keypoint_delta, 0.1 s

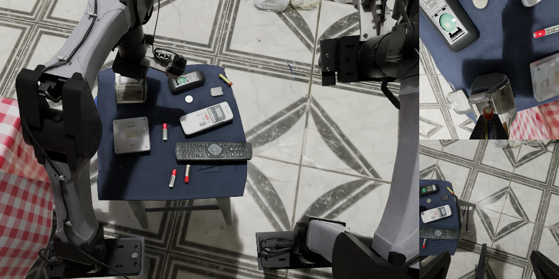R 227 504 330, -3 86 50, 100 -1 8, 92. L -177 722 440, -7 100 0, -21 -2 -98, 9. Camera 814, -1 93 36, 100 1 0

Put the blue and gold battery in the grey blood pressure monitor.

L487493504506501501497501484
